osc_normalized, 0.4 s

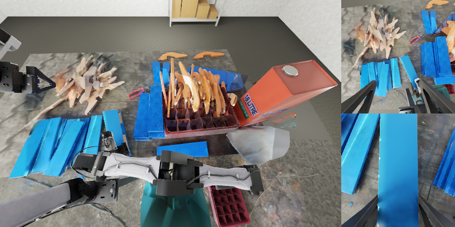R 173 250 66, 47 17 -87, 31 -95 -2, 73. L 330 386 406, 50 -6 -87, -11 -99 0, 91. Camera 66 5 690, 43 -7 -90, -9 -100 4

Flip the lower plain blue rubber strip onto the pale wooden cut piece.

[-0.003, 0.001, -0.079, 0.002, -0.005, 0.001, -0.20, 0.000, 0.000, 0.000, 0.000, 0.000, 0.000, -1.00]
